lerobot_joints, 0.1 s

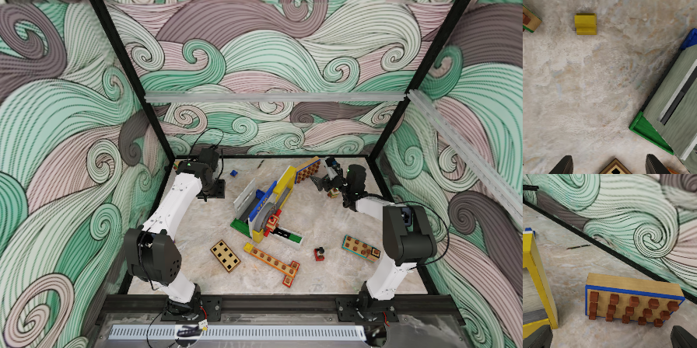R joints 2 104 58 27 -31 -18, 500 -198 164, 79 55 -28, 60 -79 14, 87. L joints -11 93 88 -65 -4 -11, 362 245 191, 34 0 -94, 1 -100 0, 52. Camera -116 52 876, 65 1 -76, 0 -100 -1
{"right_j1.pos": 1.8, "right_j2.pos": 104.4, "right_j3.pos": 58.0, "right_j4.pos": 27.3, "right_j5.pos": -31.5, "right_j6.pos": -18.3, "right_grip.pos": 91, "left_j1.pos": -11.1, "left_j2.pos": 92.9, "left_j3.pos": 87.8, "left_j4.pos": -64.8, "left_j5.pos": -3.5, "left_j6.pos": -10.6, "left_grip.pos": 55}

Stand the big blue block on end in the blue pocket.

{"right_j1.pos": 0.0, "right_j2.pos": 110.4, "right_j3.pos": 63.9, "right_j4.pos": 17.3, "right_j5.pos": -32.2, "right_j6.pos": -17.7, "right_grip.pos": 91, "left_j1.pos": -11.1, "left_j2.pos": 92.9, "left_j3.pos": 87.8, "left_j4.pos": -64.8, "left_j5.pos": -3.5, "left_j6.pos": -10.6, "left_grip.pos": 55}
